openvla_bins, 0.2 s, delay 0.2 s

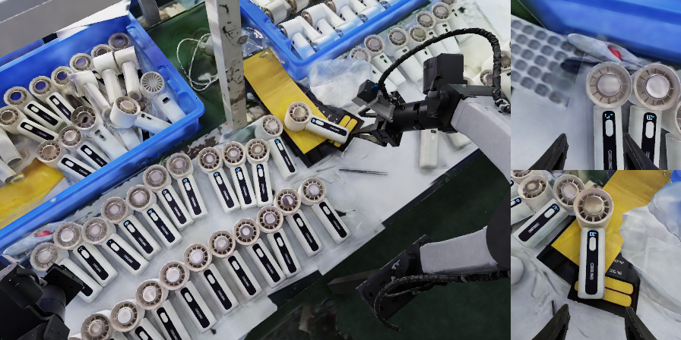R 239 -105 742, -62 1 79, 38 -87 31, 53. L -405 221 645, -49 -8 87, 62 -74 28, 54. Camera 761, -1 -36 -93

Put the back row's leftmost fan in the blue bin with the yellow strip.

128 128 128 128 129 127 144 128 128 128 128 128 128 145
